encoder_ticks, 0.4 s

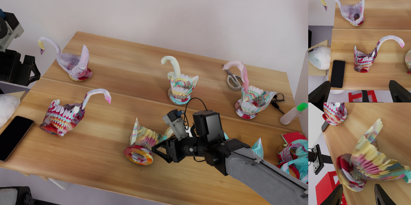R joints 31 89 47 -12 -39 4, 253 -33 106, 7 78 -62, 67 -50 -55, 51. L joints 14 77 98 -83 7 11, 278 357 318, 49 0 -87, 2 -100 1, 92. Camera -3 -1 715, 57 2 -82, 18 -98 10
2398,3059,2584,1916,1601,2097,51,2202,2922,3167,1106,2124,2168,92

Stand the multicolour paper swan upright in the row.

2384,3094,2704,1771,1694,2259,52,2202,2922,3167,1106,2124,2168,92
